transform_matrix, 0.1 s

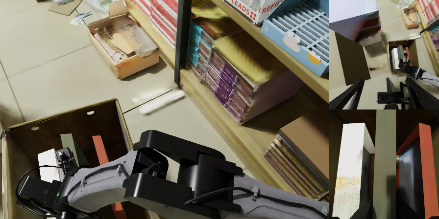R 310 146 -301, 52 4 -85, 10 -99 1, 31. L 274 354 171, 50 -1 -87, -2 -100 0, 92. Camera -6 14 439, 55 -16 -82, -28 -96 0
right matrix: 0.848 0.103 0.520 0.310 0.094 -0.995 0.045 0.146 0.522 0.011 -0.853 -0.301; gripper: 0.031
left matrix: 0.867 -0.021 0.497 0.274 -0.020 -1.000 -0.007 0.354 0.497 -0.004 -0.867 0.171; gripper: 0.092

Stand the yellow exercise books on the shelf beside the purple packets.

right matrix: 0.840 0.078 0.536 0.313 0.067 -0.997 0.041 0.145 0.538 0.002 -0.843 -0.293; gripper: 0.000
